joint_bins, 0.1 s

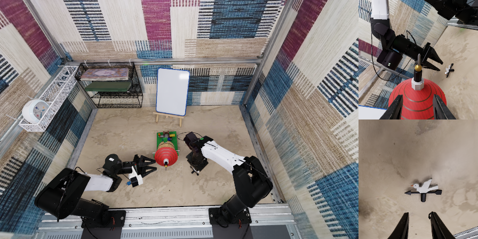R joints 33 90 60 -56 -4 81, 231 -147 63, 0 10 -100, -74 -67 -7, 26. L joints -22 86 13 73 64 63, 200 61 164, 6 -100 1, -46 -3 -89, 41. Camera -107 -65 902, 62 -1 -78, -2 -100 -1

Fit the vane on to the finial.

129 128 128 128 128 128 71 128 128 128 128 128 128 115
